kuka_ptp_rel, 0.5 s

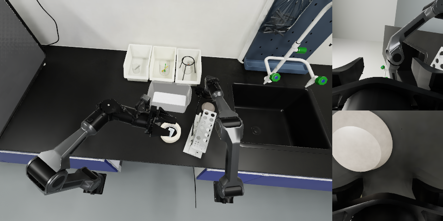R joints 10 139 -115 -9 58 33, 537 -251 15, 30 -10 -95, 33 94 1, 84. L joints -30 79 -67 -82 67 -6, 163 -28 350, -6 -98 -17, -10 18 -98, 85. Camera -98 -20 922, 50 2 -87, 6 -100 2

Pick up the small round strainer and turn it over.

R: PTP_REL {A1 -0.40, A2 -5.92, A3 11.15, A4 3.93, A5 -2.67, A6 -10.44}
R: GRIP(85.6)
L: GRIP(85.6)
